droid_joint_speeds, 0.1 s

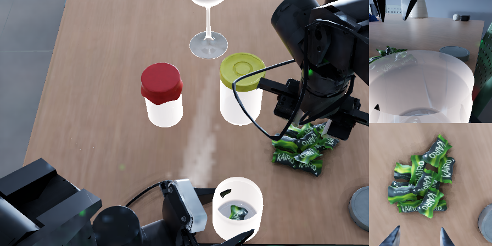R joints 24 124 115 -71 9 49, 428 -137 102, 19 -7 -98, -42 -91 -1, 35. L joints -35 131 37 92 31 3, 318 -21 36, 43 -90 -3, -90 -43 -1, 69. Camera -1 5 705, 58 6 -81, 4 -100 -5

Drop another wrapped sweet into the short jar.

[-0.15, 0.18, -0.15, 0.12, -0.40, 0.65, 0.59, 0.00, 0.00, 0.00, 0.00, 0.00, 0.00, 0.67]
